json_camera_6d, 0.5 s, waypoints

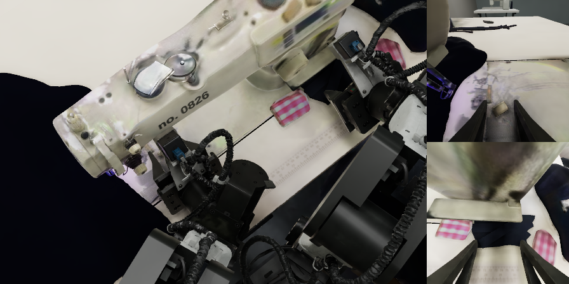R 210 -95 1023, -38 -36 85, 77 -63 8, 67. L -75 12 1020, -53 -63 57, 81 -56 15, 43. Camera 1005, 0 -25 -97
{"right": {"position": [0.210, -0.095, 1.023], "rotation": [-0.510, -0.688, -0.516, 0.770, -0.633, 0.083], "gripper": 0.067}, "left": {"position": [-0.075, 0.012, 1.020], "rotation": [-0.226, -0.541, -0.810, 0.815, -0.561, 0.148], "gripper": 0.043}}

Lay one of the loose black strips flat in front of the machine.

{"right": {"position": [0.208, -0.105, 1.030], "rotation": [-0.626, -0.542, -0.561, 0.569, -0.809, 0.147], "gripper": 0.080}, "left": {"position": [-0.053, 0.052, 0.981], "rotation": [-0.156, -0.633, -0.758, 0.931, -0.351, 0.102], "gripper": 0.035}}
